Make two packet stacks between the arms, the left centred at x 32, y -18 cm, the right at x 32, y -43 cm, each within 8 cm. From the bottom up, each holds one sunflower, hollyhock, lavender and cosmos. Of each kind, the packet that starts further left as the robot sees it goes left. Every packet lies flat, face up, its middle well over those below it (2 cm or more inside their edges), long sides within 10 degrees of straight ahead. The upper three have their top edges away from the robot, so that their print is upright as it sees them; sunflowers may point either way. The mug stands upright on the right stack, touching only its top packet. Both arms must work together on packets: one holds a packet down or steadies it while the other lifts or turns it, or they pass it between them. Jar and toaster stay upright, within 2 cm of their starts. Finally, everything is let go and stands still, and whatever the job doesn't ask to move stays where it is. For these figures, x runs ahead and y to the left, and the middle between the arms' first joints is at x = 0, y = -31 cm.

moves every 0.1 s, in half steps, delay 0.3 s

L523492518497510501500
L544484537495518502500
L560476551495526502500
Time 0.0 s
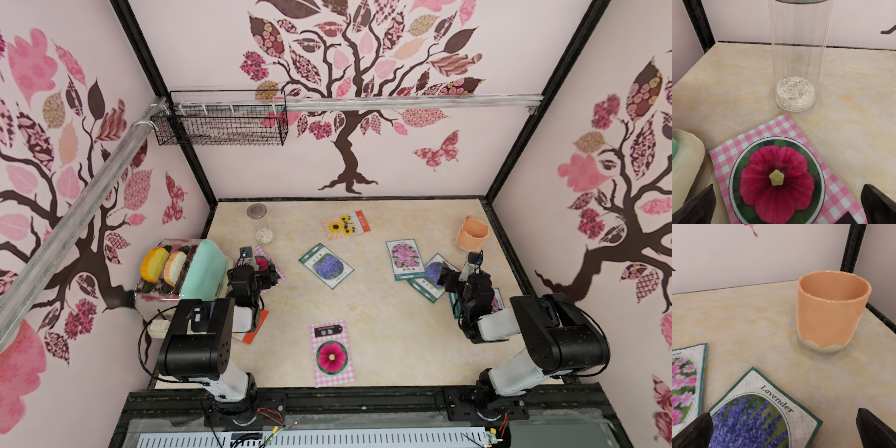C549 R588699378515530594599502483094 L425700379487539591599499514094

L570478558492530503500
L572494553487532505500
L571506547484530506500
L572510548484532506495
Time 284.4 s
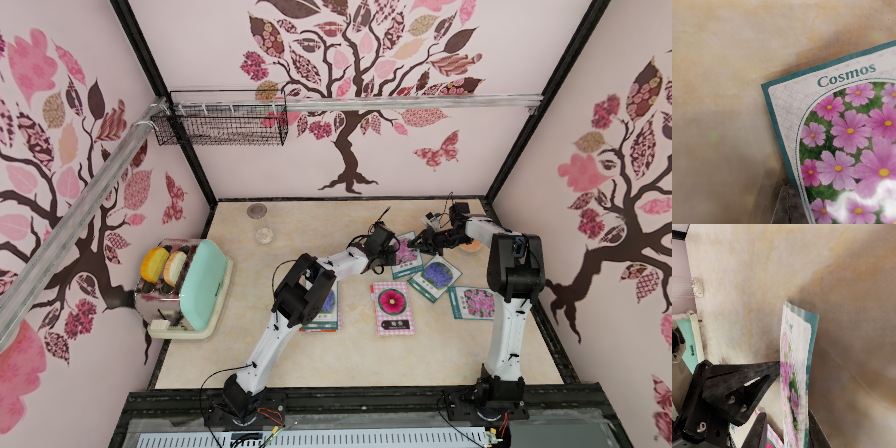C549 R553705400420558515559581503022 L538716398545573551589461476000

R498490490500496509494 L492440498
R498476490499496511495 L483428494
R498462490501496512495 L475418488504500495500
R495452491500496513500 L465412485505500494500
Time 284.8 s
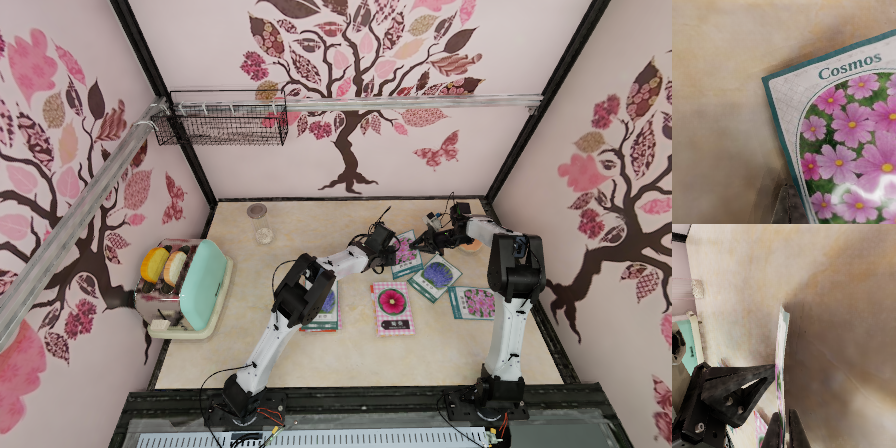C549 R553705400420558515559581504006 L537716397544575549590462477000

R494444495501496516500 L460412490508500493500
R493440497503496517504 L464418496509500491500
R494444495504498515500 L473430500511500492500
R495450493504498515500 L479440501511502492500
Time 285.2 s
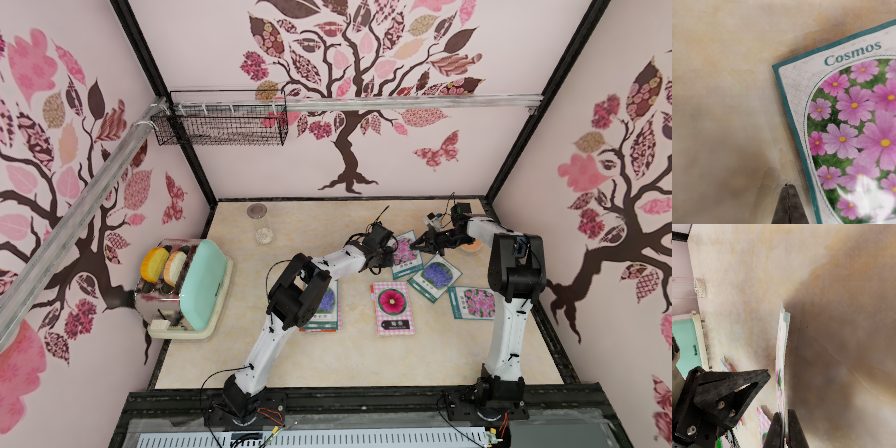C549 R553704399419557514558582502005 L533713393543577546590463478000

R495450493505498513500 L486442502511502492500
R495448493505498513500 L487440505511502492500
R492446494505498513500 L488434507513502491500
R492444494505498513500 L488432507514502489500
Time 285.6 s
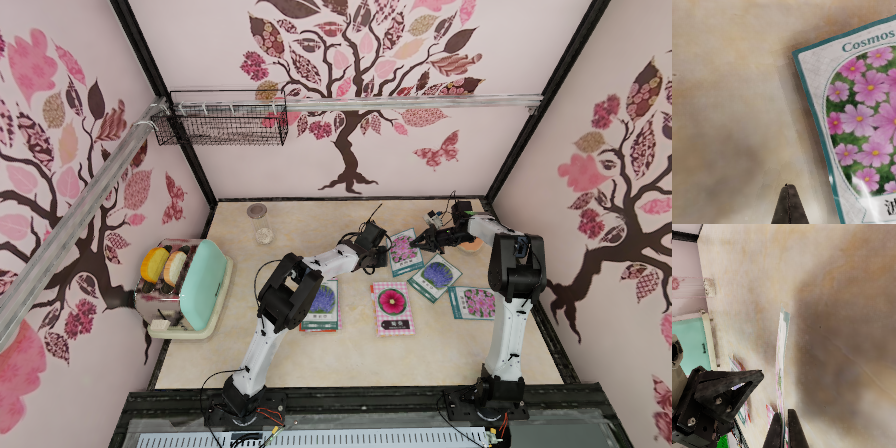C549 R553702400417554514555583502005 L528711391543578546590463479000

R494442495505498513500 L486434506514502489500
R494442495505498513500 L491436509513502491500
R495444497506498512500 L497438512513502491500
R495446497506500510500 L502440514513502491500
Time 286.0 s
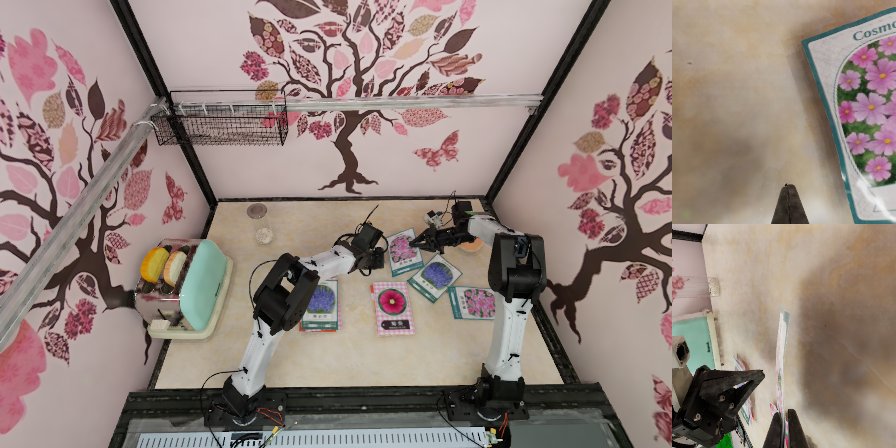C549 R552701399416553513553585501005 L525710389543578545590463479000

R496448498506500510500 L503442512513502491500
R497450496506498510500 L503442512513500491500
R497450496509498509500 L502442514513500491500
R496450498509498509500 L502440514513500491500
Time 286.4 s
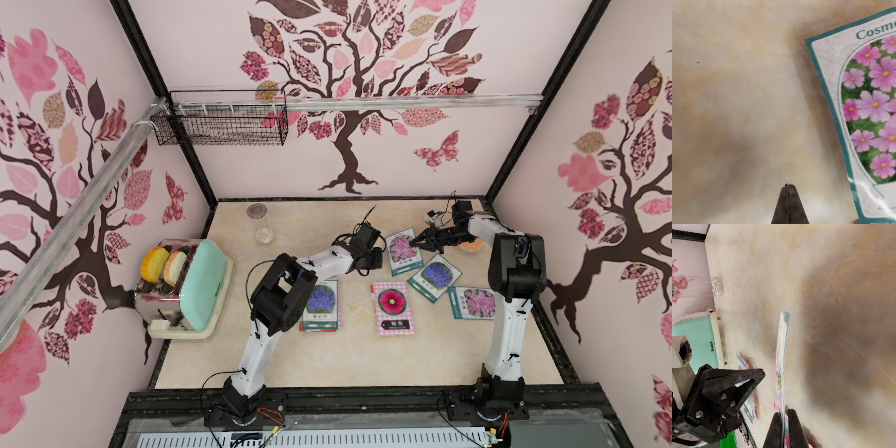C549 R552700399415552513552585501005 L524710389543578545590463479000

R496450498509498509500 L503440512513500491500
R496450498509498509500 L502440514513500491500
R496450498509498509500 L503440512513500491500
R496450498509498509500 L502440514513500491500
R496450498509498509500 L502440514513500491500
R496454498509498509500 L503440512513500491500
R499464497506498505500 L503440512513500491500
R501482498 L503440512513500491500
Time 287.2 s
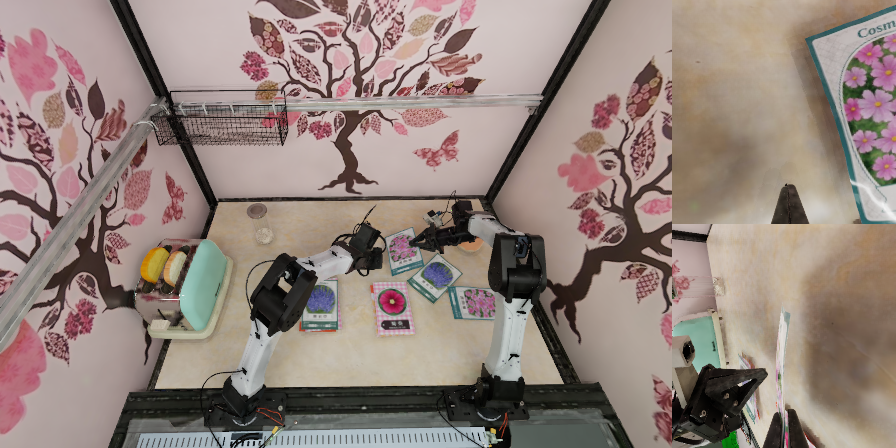C549 R552699399415551513551586501005 L524710389543578545590463479000

R501496498 L503442512513500491500
L503442512513500491500
L503446512513500491500
L501460512510500494500
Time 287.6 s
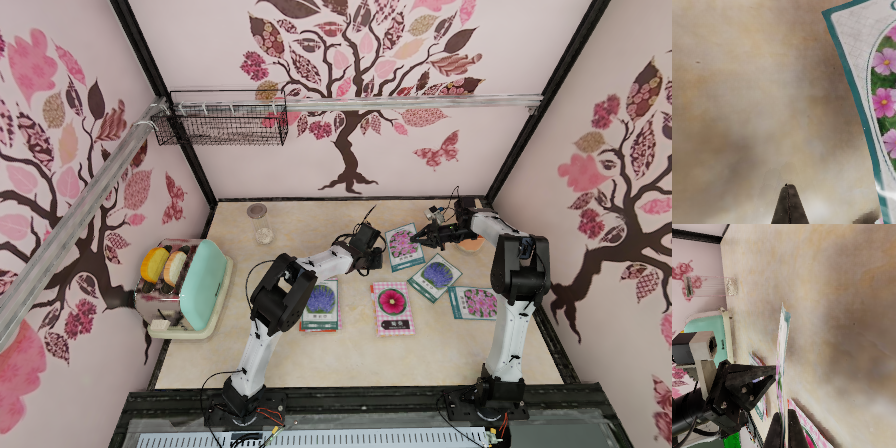C549 R551694399413548514549587503005 L524709389543578545590463479000

L500468509507502495500
L500470509507502495500
L500470509506500496500
L500470509506500496500
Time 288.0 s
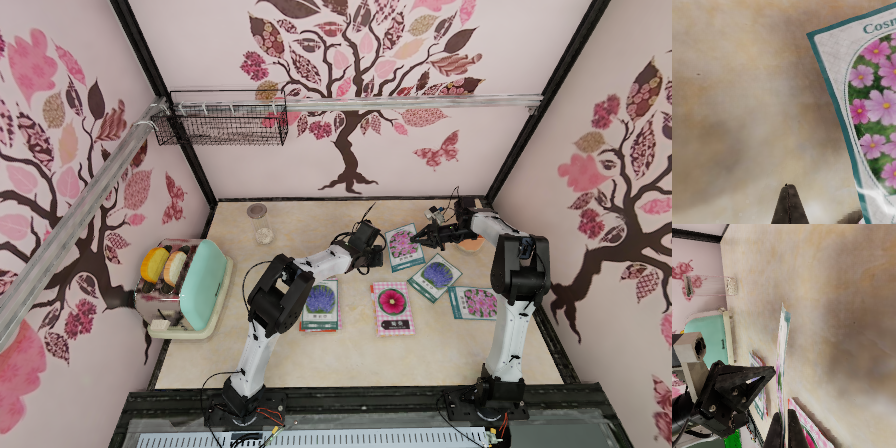C549 R551694399413548514549587503005 L525706390545576547589461478000

L500470509506500496500
L500470509506500496500
L500470509507500495500
L500470509507500495500
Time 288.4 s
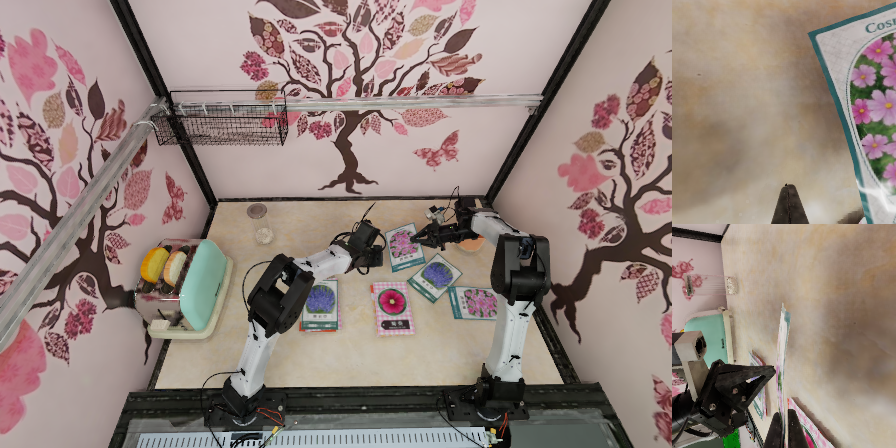C549 R552694399413548514549587504005 L525706390545576547589461478000

L500470509506500496500
L500472509506500496500
L500472509506500496500
L501472507506500496500
L500472509506500496500
L501472507506500496500
L501472507506500496500
L501472507506500496500
L501472507506500496500
L501472507506500496500
L501474507506500496500
L501482507
L500492504
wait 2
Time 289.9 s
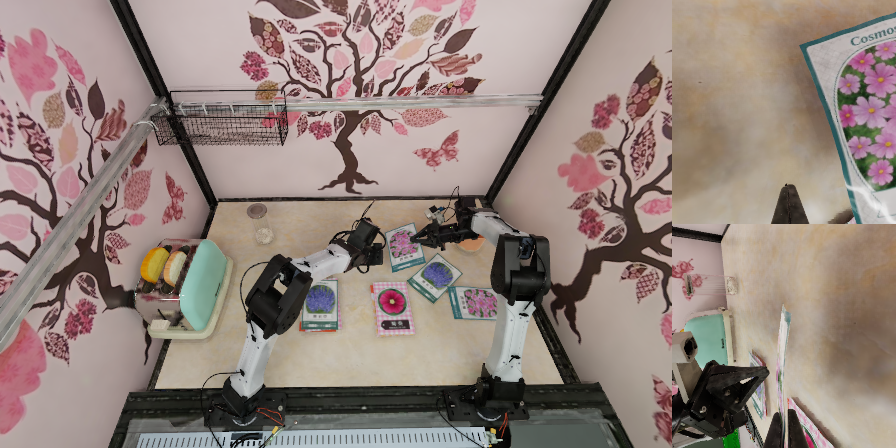C549 R552694399413548514549587504005 L525703390546574549589460477000

hold
L476486508501496498500
L449472513500490500500
L434464517500486500500
R477484487 L426464515500484500500
R458468473499502502500 L424478510497484501500
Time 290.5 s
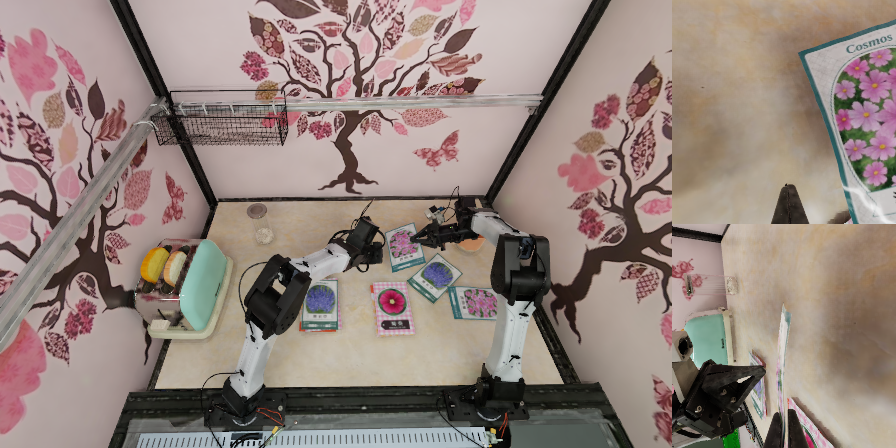C549 R552694399413548514549587504005 L523701391546574550589460477000

R442456463 L425496504494484504500
R426448456503502504500 L420504506491482505500
R422448460505502503500 L417506507491482505500
R428460461 L419506508492482503500
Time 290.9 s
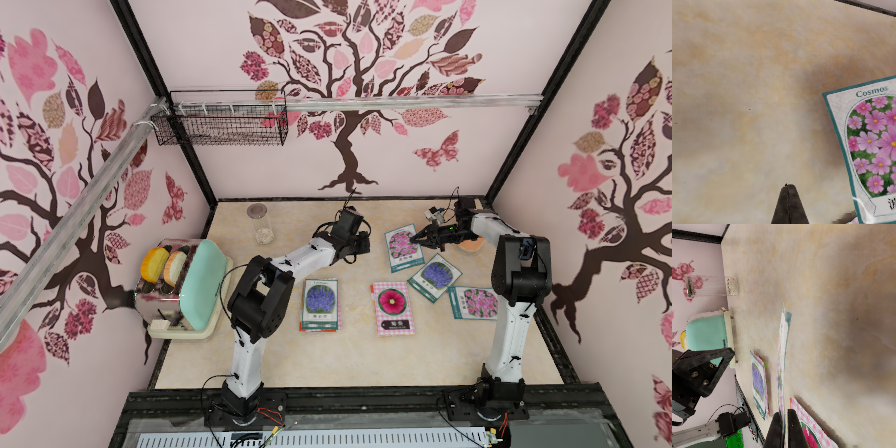C549 R550693397413548514548588502005 L512693395543571556590459484000

R429470464504506502500 L416506508492482503500
R428478465503508499500 L417510507493482501500
R430482466503508499500 L421512507493484501500
R428482470505508498500 L421516507493484501500
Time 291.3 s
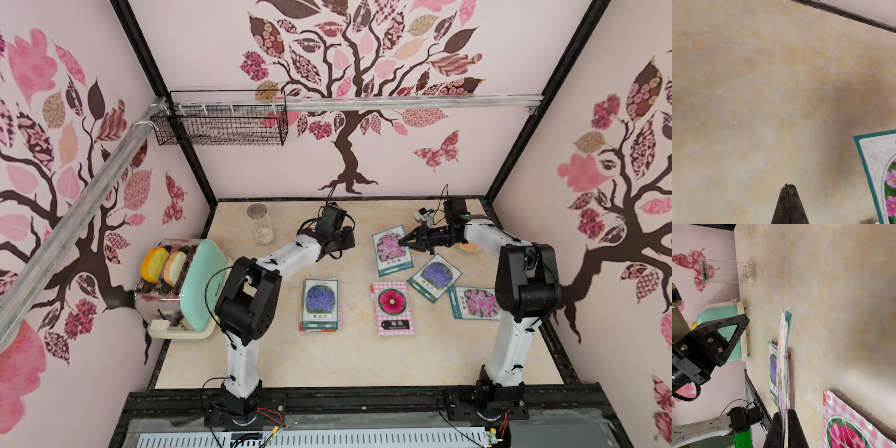C549 R538685389412545512546589503005 L499691398537571559591459492000

R428484470507510499500 L424518510495484502500
R430488471507510499500 L425520508495484502500
R428490470509510500500 L427526509496484500500
R429492472509512500500 L427528514497484501500
